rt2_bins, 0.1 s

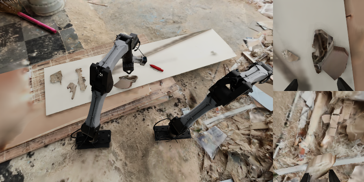R 186 -621 86, 1 -4 -100, -7 -100 4, 30. L 401 5 109, 1 0 -100, -100 0 -1, 61. Camera -180 -20 891, 47 -2 -88, -6 -100 -1

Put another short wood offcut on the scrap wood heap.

0 126 125 117 128 129 124 188 128 128 128 128 128 128 92
